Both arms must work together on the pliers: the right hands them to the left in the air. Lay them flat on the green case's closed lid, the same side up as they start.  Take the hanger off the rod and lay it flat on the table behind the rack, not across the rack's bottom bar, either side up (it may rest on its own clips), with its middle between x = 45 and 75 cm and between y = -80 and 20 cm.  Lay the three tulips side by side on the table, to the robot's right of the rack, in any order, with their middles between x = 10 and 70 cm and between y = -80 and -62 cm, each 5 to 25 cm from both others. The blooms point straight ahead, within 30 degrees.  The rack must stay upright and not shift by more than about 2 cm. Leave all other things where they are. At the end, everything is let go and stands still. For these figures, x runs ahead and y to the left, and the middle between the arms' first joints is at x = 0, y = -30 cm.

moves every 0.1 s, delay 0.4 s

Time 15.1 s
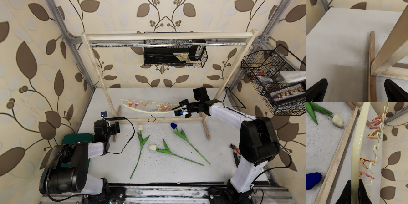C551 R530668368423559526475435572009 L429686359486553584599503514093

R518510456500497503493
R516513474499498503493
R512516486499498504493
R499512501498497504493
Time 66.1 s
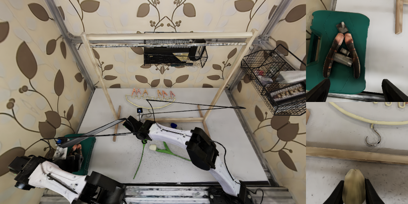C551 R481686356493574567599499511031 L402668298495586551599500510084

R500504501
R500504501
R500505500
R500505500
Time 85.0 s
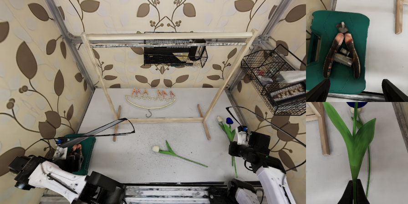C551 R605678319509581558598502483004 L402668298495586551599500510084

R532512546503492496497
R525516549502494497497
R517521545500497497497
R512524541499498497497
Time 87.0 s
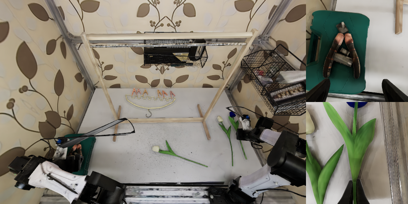C551 R634698346504586550600500491004 L402668298495586551599500510084

hold
hold
R499501499500499500523
R499501499500499500523
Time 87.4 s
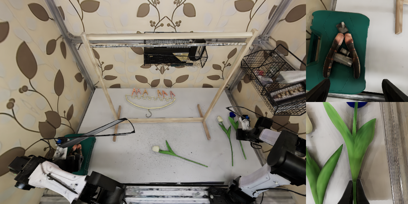C551 R634699346505587550599500490004 L402668298495586551599500510084

R499501499500499500516
R499501499
R499501499
R499501499
R499495496
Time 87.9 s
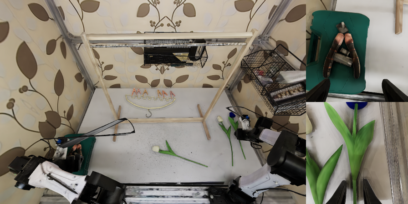C551 R634699346505587550599500490026 L402668298495586551599500510084

R499489494
R497475488
R494461483500498500500
R483458480501493500500
R471465478501489500500
R450479475499481501500
R433492470497475502500
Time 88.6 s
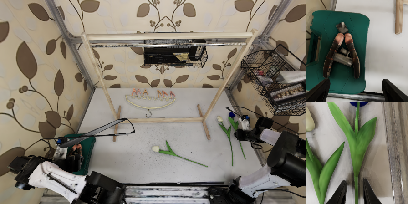C551 R633697344504587549600500491026 L402668298495586551599500510084

R420498467497469503500
R419497467497468502500
R421496468498467502505
R421495468499467502505
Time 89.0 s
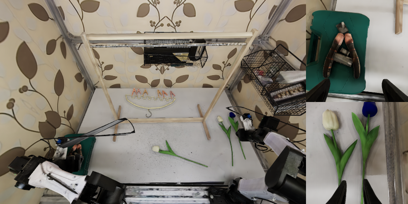C551 R628686340503585552600498498026 L402668298495586551599500510084

R423497466498468502500
R424498465498468502500
R426498466497470501500
R430498467497472501500
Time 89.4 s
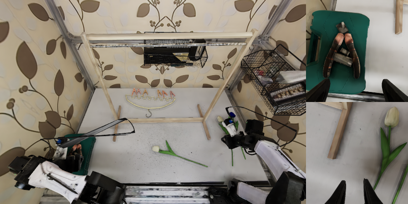C551 R599685331484586548594498535029 L402668298495586551599500510084

R433498468497474500500
R438498470497477500500
R444498474498481500505
R450496481499484500505
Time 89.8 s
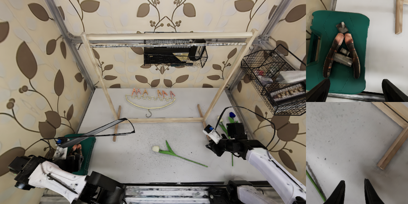C551 R573684322466586538572498569030 L402668298495586551599500510084

R460492492501489500500
R466488499503492502500
R476488503504496502500
R482490503503498502500
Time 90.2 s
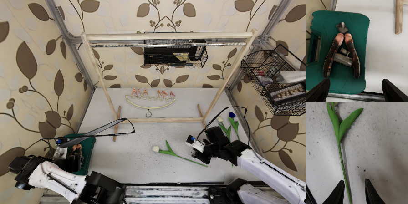C551 R551685310456587521546502589034 L402668298495586551599500510084

R487491504503499502500
R489491505
R493491505
R494491506
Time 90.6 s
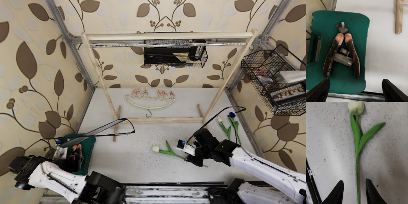C551 R541685306454588515535502594035 L402668298495586551599500510084

R496491506
R496491506
R496491506
R496491505
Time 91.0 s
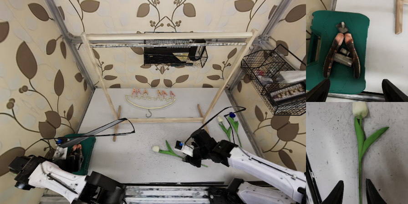C551 R539685306454587515533501594035 L402668298495586551599500510084

R497492504
R499496502
R500498501
hold
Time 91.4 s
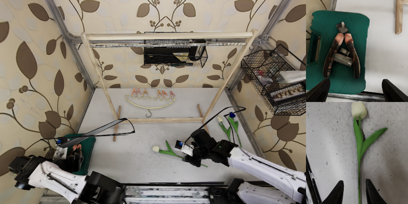C551 R539684307453587516533501594035 L402668298495586551599500510084

hold
hold
hold
hold
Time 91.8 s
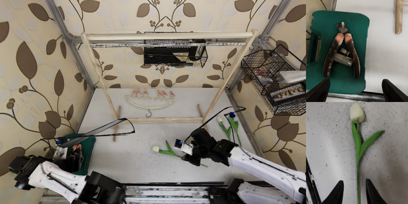C551 R538683307453587517534500594035 L402668298495586551599500510084

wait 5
R498504502
R495509504
R490521508
R486533511
R488539509
R493541506
R497532503
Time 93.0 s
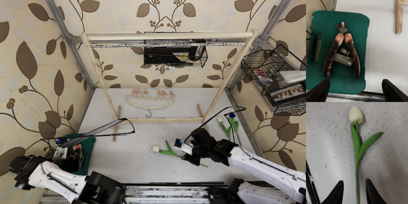C551 R538683308452586518534499594035 L402668298495586551599500510084

R498525502
R499518501
R501515499
R503513497
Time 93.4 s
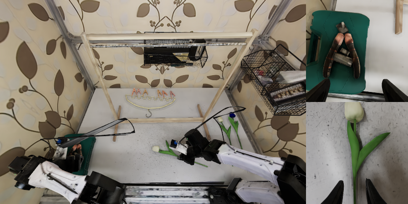C551 R534692311453587517534500594035 L402668298495586551599500510084

R504513495498500498500
R505513494497500497500
R505513494497500497500
R505513493497500497500
